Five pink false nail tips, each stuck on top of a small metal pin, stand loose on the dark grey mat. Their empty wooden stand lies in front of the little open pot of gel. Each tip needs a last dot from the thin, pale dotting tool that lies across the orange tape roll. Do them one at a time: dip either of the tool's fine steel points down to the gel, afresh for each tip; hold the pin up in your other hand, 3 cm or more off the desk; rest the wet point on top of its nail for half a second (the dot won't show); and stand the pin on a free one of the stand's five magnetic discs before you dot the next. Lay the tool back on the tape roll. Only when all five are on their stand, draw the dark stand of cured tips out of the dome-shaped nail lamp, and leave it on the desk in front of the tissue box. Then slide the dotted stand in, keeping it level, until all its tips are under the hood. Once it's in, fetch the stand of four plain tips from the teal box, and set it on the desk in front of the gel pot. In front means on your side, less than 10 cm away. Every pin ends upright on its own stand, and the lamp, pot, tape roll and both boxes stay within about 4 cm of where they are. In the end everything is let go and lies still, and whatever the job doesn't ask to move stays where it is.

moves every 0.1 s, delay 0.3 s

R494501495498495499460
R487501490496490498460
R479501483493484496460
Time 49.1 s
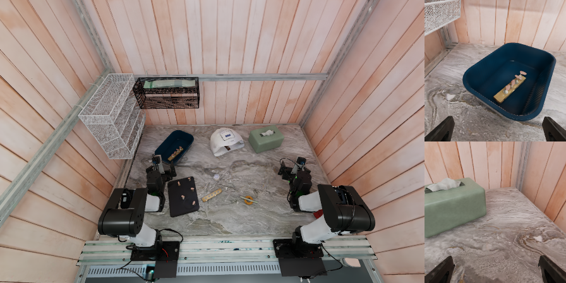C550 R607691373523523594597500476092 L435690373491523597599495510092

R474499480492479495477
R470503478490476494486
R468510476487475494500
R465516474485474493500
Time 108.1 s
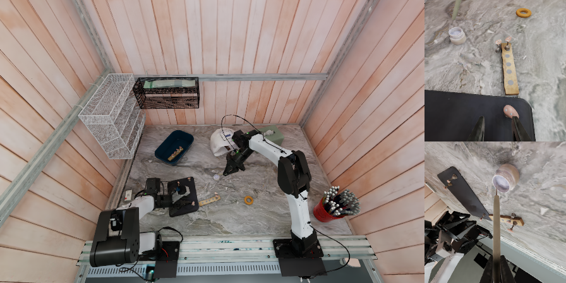C550 R515690354439569461579555474007 L472706328582551525529499404029

R498502499 L497494490500505495500
R499502499 L497494490500504495500
L497494491500504495500
L498493492500503495500
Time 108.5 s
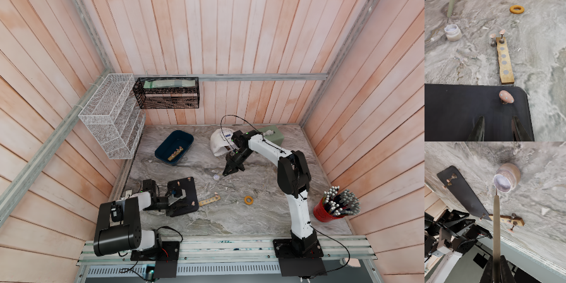C550 R515690354439569460579555474007 L469707326584550523526501403029

L500492493499503495500
L503491494499502495500
L503491495498501495500
L503491496497500496500
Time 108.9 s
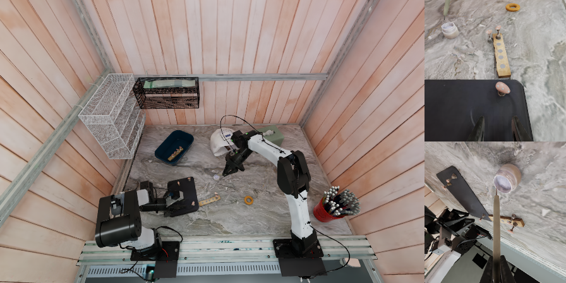C550 R514691354439569461579555475007 L467708325585549521523502403029

L503492496497500496500
L503493497497500496500
L502494497498500497500
L501496498
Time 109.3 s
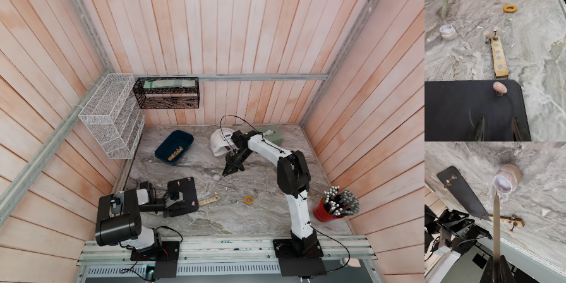C550 R514691354439569461579555475007 L467707324586548520521503402029

L501498499
hold
hold
hold
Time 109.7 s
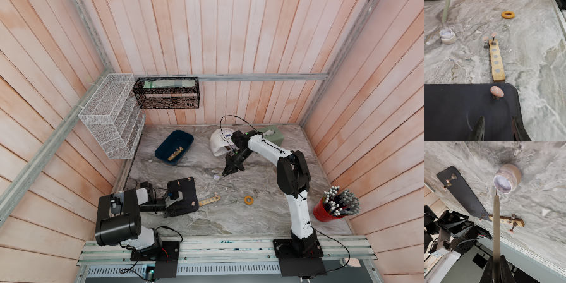C550 R514691354439569461579555475007 L468705323587545519521500402029

hold
R500504500 L506506502
R500509500 L513512504
R500508500 L512512503
R500508501 L512513503
R499507502 L510512507
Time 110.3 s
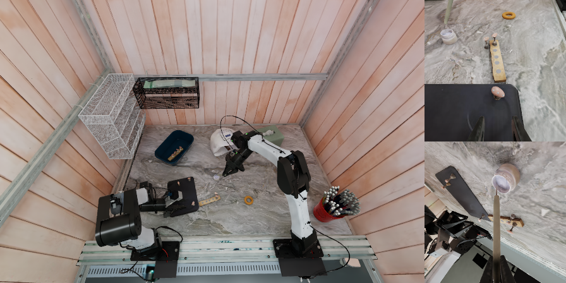C550 R515692353440569460580555474007 L469706324587546519521500402029

R499507502 L512512507
R499506502 L511511506
R499505501 L507510506
R499503501 L506509505
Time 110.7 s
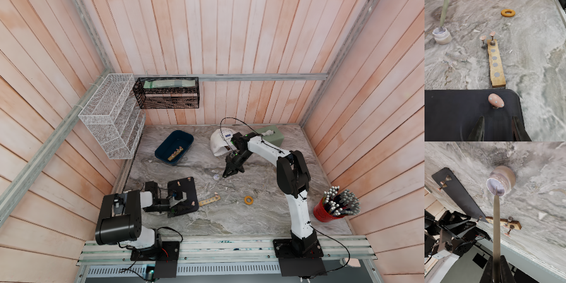C550 R515694353440569460580555474007 L472709324587546518521500402029

L507509503
L508509502
L508509503
L505509503
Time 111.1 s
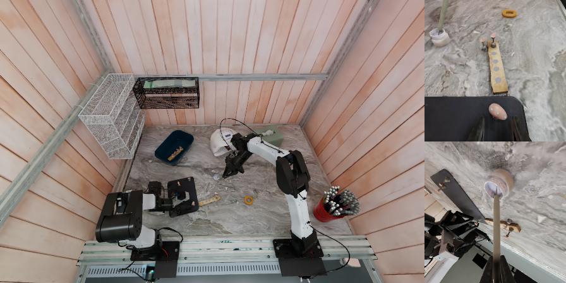C550 R515695353440569460580555474007 L476710325588545519521500402029

L502508503500498502500
L500508502501498503500
L499509500500498503500
L499509499500499503500
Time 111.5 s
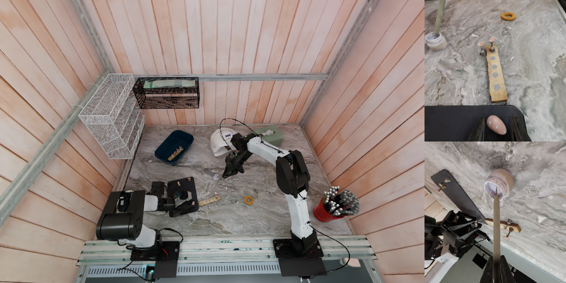C550 R515695353440569460580555475007 L478711326588543519521499402029

L499509499500499503500
L499507499500499503500
L499505500
L499502501
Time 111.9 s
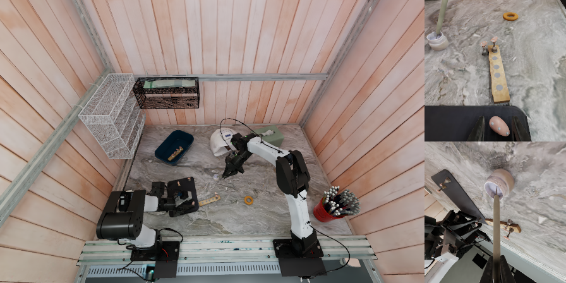C550 R514695353439569460579555475007 L478711326588544520522500402029

hold
hold
hold
hold
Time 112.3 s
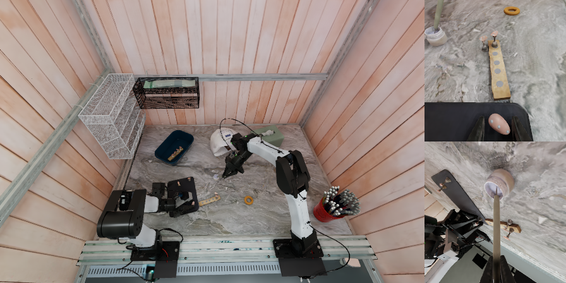C550 R514695353439569460579555475007 L478713326587546521523501403029

R501499500 L501500499500500500471
R501498500 L501500499500500500471
R501494500 L500500499500500500489
R501490500 L500500500500500500491
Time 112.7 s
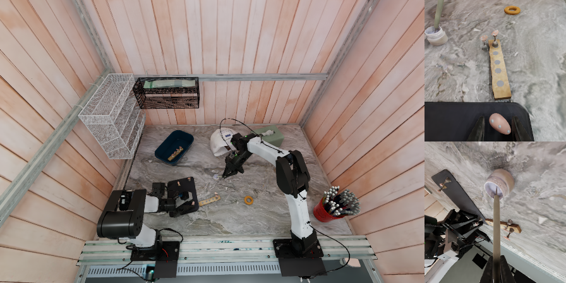C550 R514695353439569460579555475007 L478713326586546521523501403020

R500480500 L500498500500500500491
R500469501 L500497500500500500491
R498459491501501501494 L500489500
R497455480502501503494 L500480500
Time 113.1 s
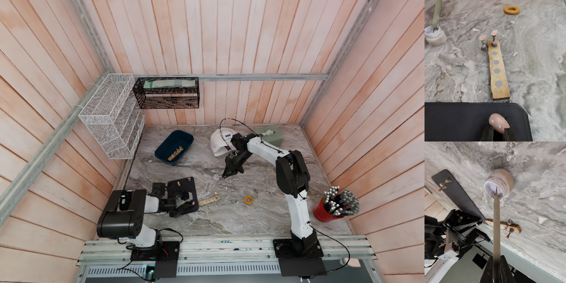C550 R515695353440569460580555474007 L478713326587546520523500403010

R497461464504500505494 L507472503
R497460457507500508494 L515469505499501499491
R495464463509500510494 L518473505
R492467468511501512494 L525484508496500500491
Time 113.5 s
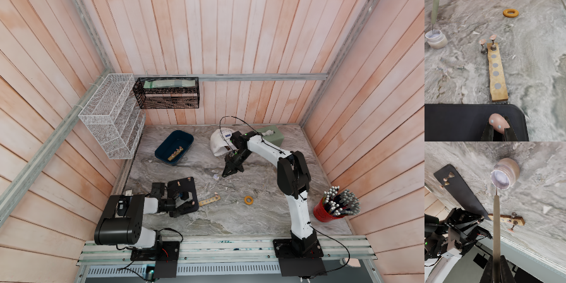C550 R514689349441570459581553473007 L478708326586546521523502403010

R490471469511502513494 L532492512497498500491
R490473470510501512494 L534496516
R488472474510501512494 L527496520501496499491
R487474481510501512494 L519495521502495499491
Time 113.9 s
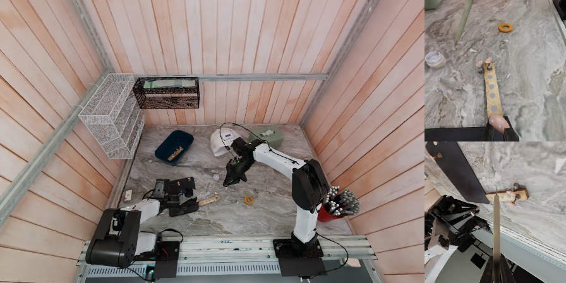C550 R514685334439570462579557477007 L487703325588546515517500401010

R489478484508502511494 L515494519504495499491
R490480487507502510494 L514492518505497499491
R491480493507502509494 L512491517505497498491
R491482497507501508494 L508491516505498498491
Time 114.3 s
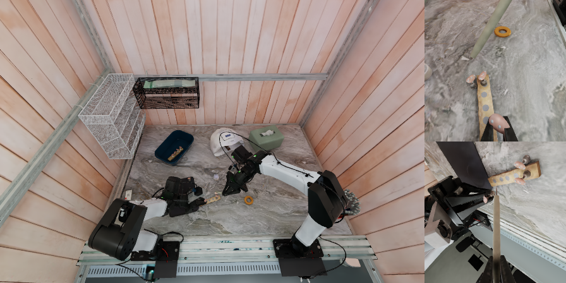C550 R513683324436568465576561480007 L493705326587547514518496402010

R491485499506501507494 L505490514505498498491
R491487500506500507494 L504490513505499499491
R492488499505500506494 L504491512505499499491
R492487499506500506494 L503491511505499499491
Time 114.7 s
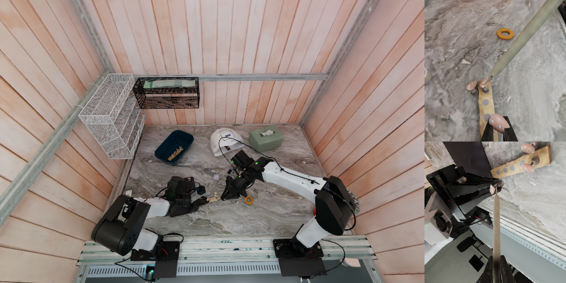C550 R511683320433567467574564480007 L496705328587547515519496402010

R492487499506500506494 L503492510505499499491
R493486501506500506494 L503493508504499499491
R495483503505501507494 L502494506503500499491
R496482504505501507494 L501497503
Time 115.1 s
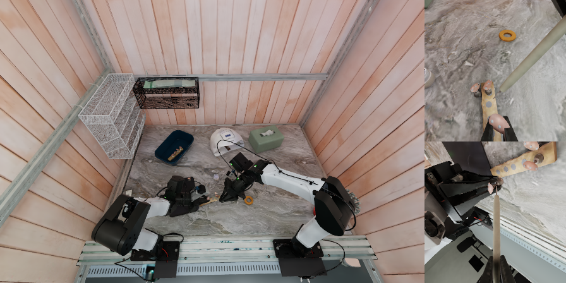C550 R509685318434567467574564480007 L496704329587547517520498402010

R497482503505500506494 L500498501
R497481503505500506494
R497480504506500506494
R497482504505500506494
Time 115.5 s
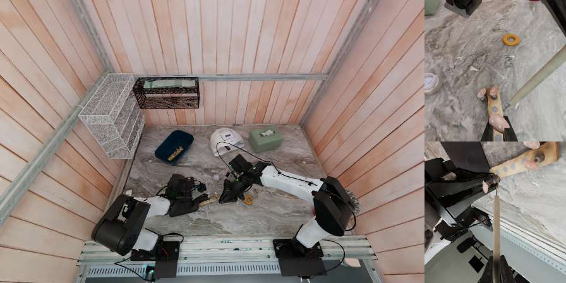C550 R509686318433567467574564480007 L497703331587546518520500402010

R497487503504500504494
R498494503
R498498502
R498498502
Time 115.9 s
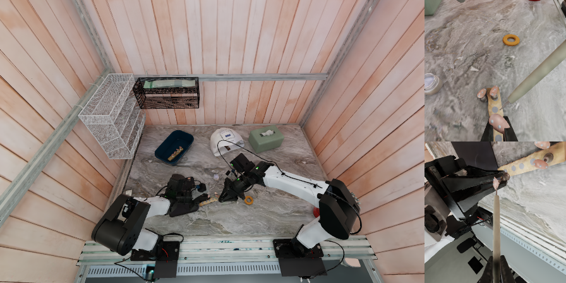C550 R508682319431565470572568482007 L497703331587545518520500402010

R498498502
R499498501
hold
hold
hold
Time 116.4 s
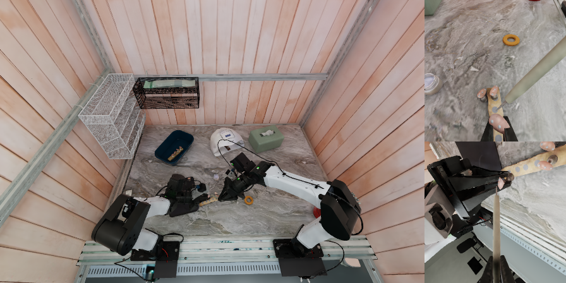C550 R508681319430565471571569483007 L497703331587545518520500402010

R499503499
R498506498
R498506498
R499509497
R499513495
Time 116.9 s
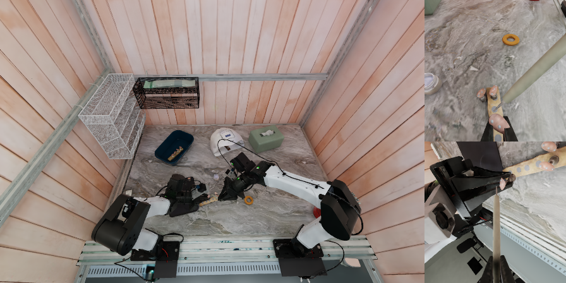C550 R508681319430565471570569483007 L497703331587546518520500402010

R500514495
R502517495497500498494
R503519496497500497494
R503518496497500497494
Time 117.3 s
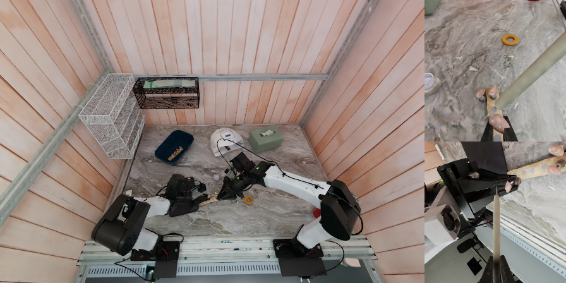C550 R506681320428564472569571485007 L497703330587545518520500402010

R503516496497500497494
R503515496497500497494
R503515495497500497494
R503515495497500497494
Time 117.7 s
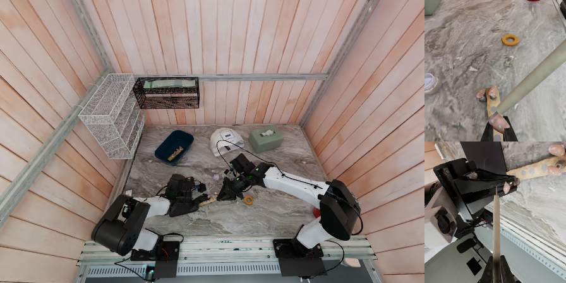C550 R506682320428564472569571485007 L497703330587545518520500402010

R503515495497500497494
R503512496497500497494
R501507497
R500502499
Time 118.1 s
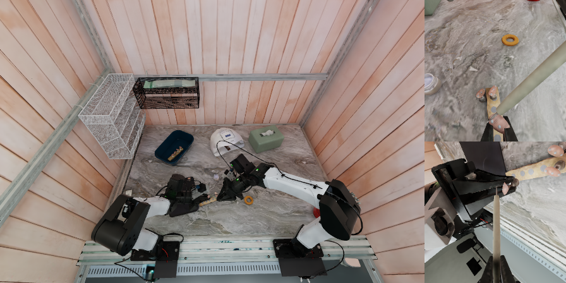C550 R507684319429564472569570484007 L497703330587545518520500402010

hold
hold
R501500499
R501499499
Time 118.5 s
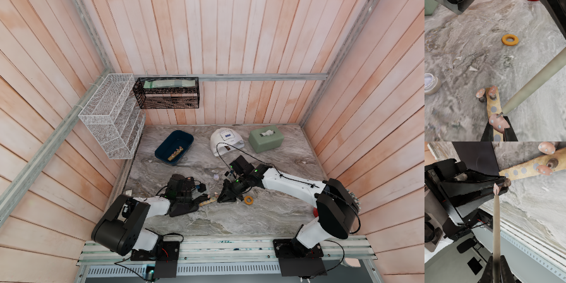C550 R507685319429564471570569483007 L497703330587545517520500402010

R501494499
R501490499
R505484503
R509477507
R509478508
R507482506
R504490501
R500493498
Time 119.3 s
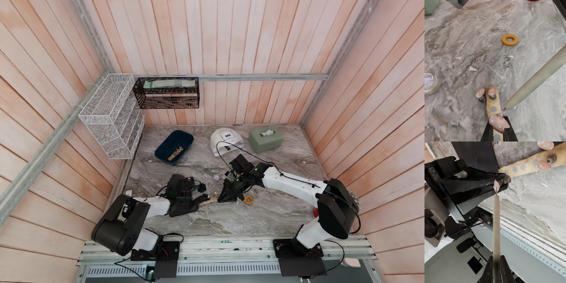C550 R508683319431565470571568483007 L497703330587546517520500402010

R498494498501499503494
R497496498501499503494
R496497497500499503494
R497497497
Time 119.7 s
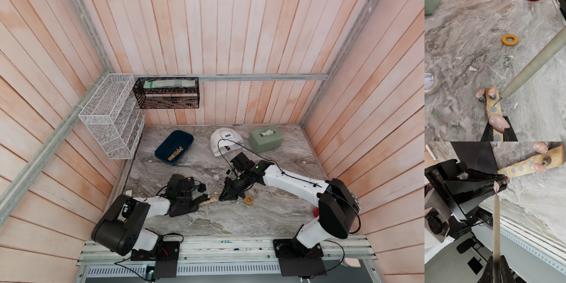C550 R509682320431566470572567482007 L497703330587546517520500402010

R498496499
R499495500
R499495500
R499495500
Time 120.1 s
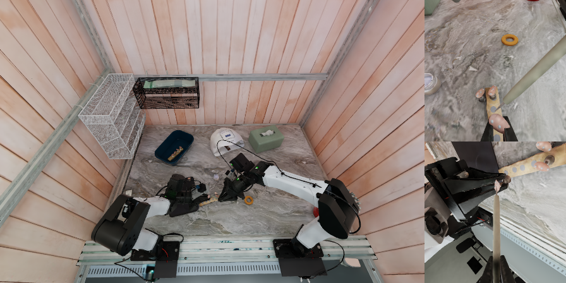C550 R508683319431566470572567483007 L497703330587546517520500402010

R499495500
R499496500
R500496500
R500497500
R500498501
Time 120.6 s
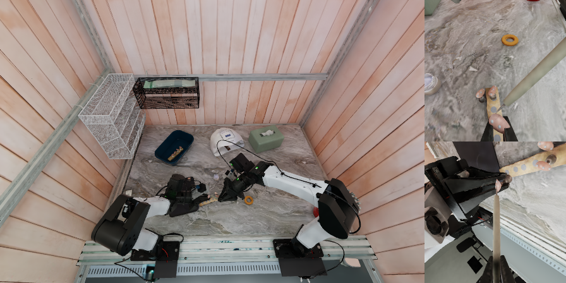C550 R508683319431565469571568483007 L497703330587545517520500402010

R500498501
R501498501
hold
hold
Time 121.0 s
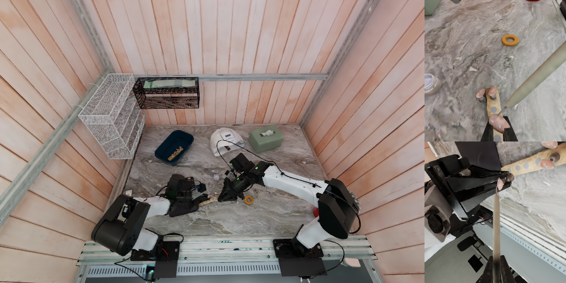C550 R508682319430564469571569483007 L497703330587545517520500402010

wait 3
R500501499
R499504498
R499507498
R499508500
R498508500
R498509501
R498508500
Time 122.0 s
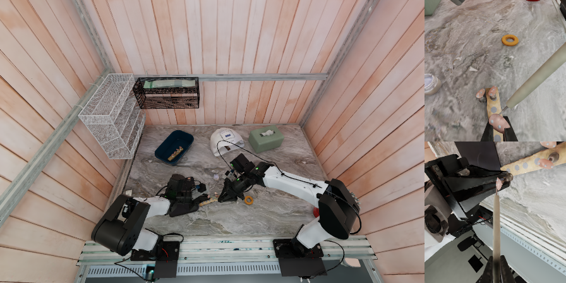C550 R508683318430564469570569482007 L497703330587545517520500402010

R499506500
R498505500
R499505500
R499505500
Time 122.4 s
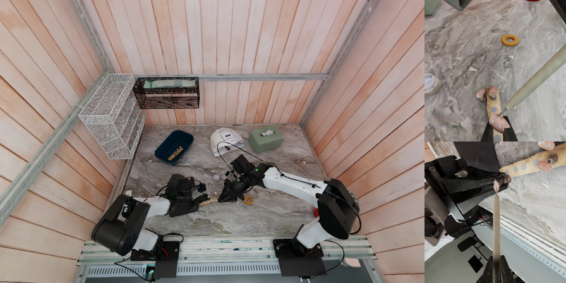C550 R508684318429564469570569483007 L497703330587545517520500402010

R499505500
R499505500
R499505499
R500505499
R500505499
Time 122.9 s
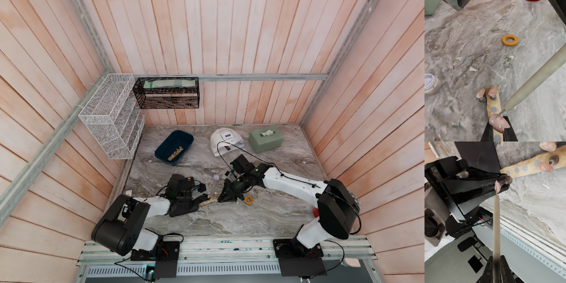C550 R508684319429564470570570483007 L497703330587545517520500402010

R500504500
R500502500
hold
hold
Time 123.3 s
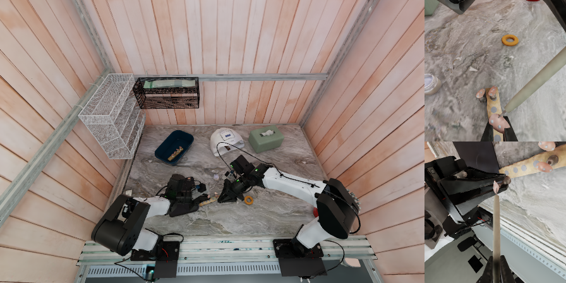C550 R508685318429564469570569483007 L497703330587545518520500402010

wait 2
R501500500
R501499500
R504491504
R506484508499500498494
R508485523498500496494 L499500500
R508487536497500496494 L498500500
R509493540497500496494 L498501500500499500491
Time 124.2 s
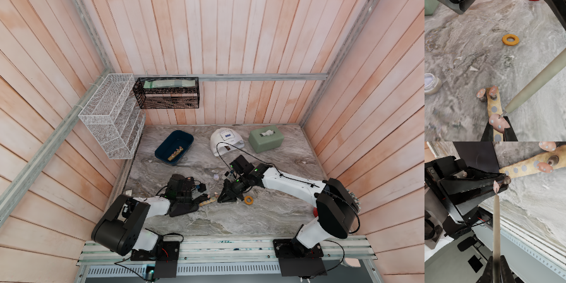C550 R508685318430564469570569483007 L497703331587546518520500402010

R512496537495499496494 L493501501
R512495534495497496494 L488502502500497500491
R510492533495497497494 L486502502500496500491
R511492535495497497494 L477505501498494500491
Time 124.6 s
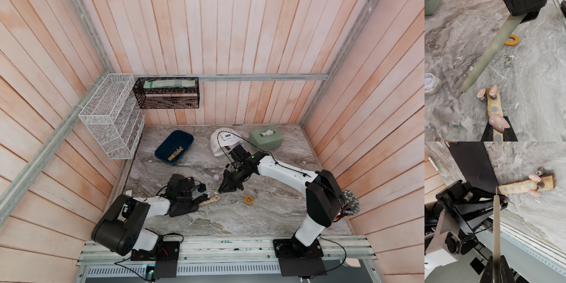C550 R509684331434568468575563478007 L497703331587545518520501402010

R512492534494497497494 L468506502498493500491
R512493531494498497494 L465507503497492500491
R512500523494498498494 L463508501497492500491
R512507514494498497494 L463509499496493500491
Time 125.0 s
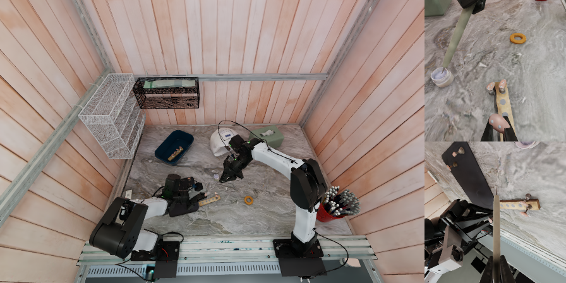C550 R510684343437569465577559477007 L492702333586545525526503404010

R509508509495498498494 L466509497496494500491
R506510505497499499494 L469511496496495499491
R506509503 L473510496497496499491
R505508502 L475510497497496498491
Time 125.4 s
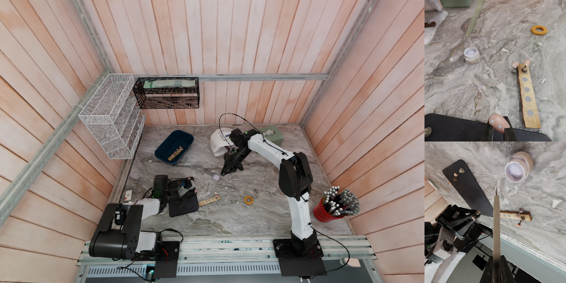C550 R512687353440570461580555475007 L477703338581545537540503408010

R505507502 L484509495496498498491
R504504503 L490510496496500498491
R504501504 L494511497497500498491
R504499504 L494512498497500498491
